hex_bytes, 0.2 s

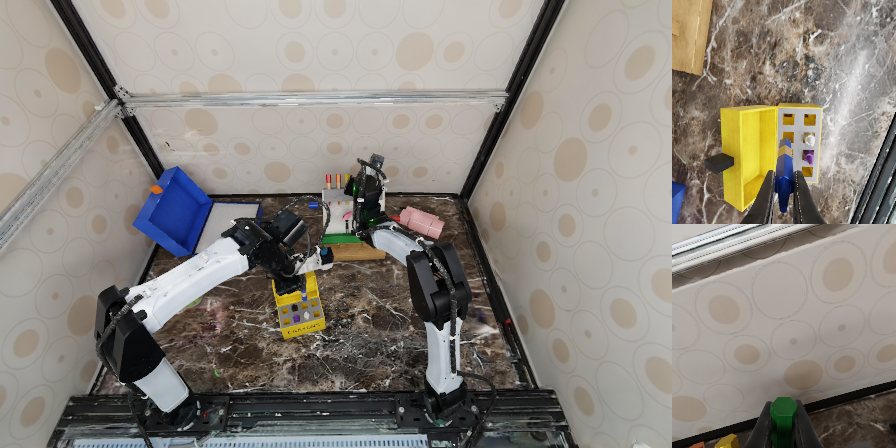R 86 620 717, 7 6 100, 95 29 -9, 15. L -87 700 380, 33 94 10, 27 1 -96, 13. Camera 897, 0 77 64, 100 0 0

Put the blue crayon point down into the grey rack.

7F07E4823813766762FFF8037FF7FC800800800F3A
